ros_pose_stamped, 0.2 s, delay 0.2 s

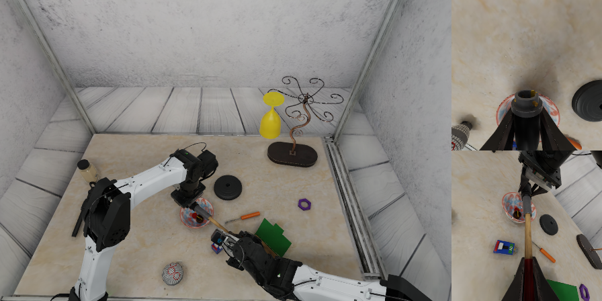R 200 -87 113, 73 45 -51, 68 -55 49, 12. L 339 69 84, 10 16 -98, 77 -64 -3, 32. Camera -131 -80 895, 66 2 -75, 2 -100 -1
right_pose: {position: {x: 0.1997, y: -0.0870, z: 0.1130}, orientation: {x: 0.728, y: 0.475, z: 0.494, w: 0.014}}
right_gripper: {position: 0.0122}
left_pose: {position: {x: 0.3394, y: 0.0688, z: 0.0840}, orientation: {x: -0.902, y: -0.421, z: -0.082, w: 0.053}}
left_gripper: {position: 0.0315}

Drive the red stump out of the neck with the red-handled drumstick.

right_pose: {position: {x: 0.1985, y: -0.0888, z: 0.1109}, orientation: {x: 0.730, y: 0.476, z: 0.489, w: 0.018}}
right_gripper: {position: 0.0000}
left_pose: {position: {x: 0.3677, y: 0.1118, z: 0.0965}, orientation: {x: -0.898, y: -0.424, z: -0.102, w: 0.059}}
left_gripper: {position: 0.0169}
